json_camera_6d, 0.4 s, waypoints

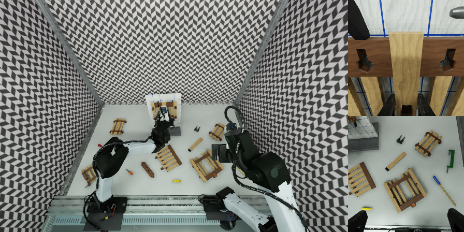R 216 140 608, -2 0 100, 100 0 2, 92. L -58 -27 872, -7 -77 63, 100 -6 4, 24. Camera 887, -1 -63 -77
{"right": {"position": [0.216, 0.140, 0.608], "rotation": [-0.003, -1.000, -0.002, 1.000, -0.003, 0.015], "gripper": 0.092}, "left": {"position": [-0.058, -0.027, 0.872], "rotation": [-0.007, -0.635, -0.772, 0.998, -0.055, 0.037], "gripper": 0.024}}

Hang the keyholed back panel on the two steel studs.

{"right": {"position": [0.216, 0.140, 0.607], "rotation": [-0.003, -1.000, -0.002, 1.000, -0.003, 0.015], "gripper": 0.092}, "left": {"position": [-0.060, -0.034, 0.876], "rotation": [-0.009, -0.637, -0.771, 0.998, -0.059, 0.038], "gripper": 0.000}}
